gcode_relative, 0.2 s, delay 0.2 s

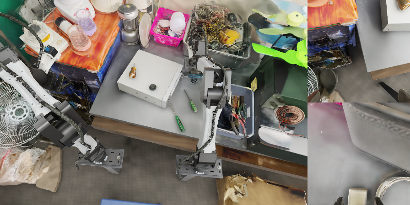R 588 -179 43, 62 15 -77, 24 -97 1, 37. L 236 387 282, 53 -21 -82, -34 -94 2, 92. Camera -156 -18 884, 47 3 -88, 9 -100 2

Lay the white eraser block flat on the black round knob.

T1 G91 G1 X-1.2 Y-0.6 Z-1.4 A0.1 B0.1 C0.0 S25.9
T2 G91 G1 X0.0 Y0.0 Z0.0 A0.0 B0.0 C0.0 S92.9
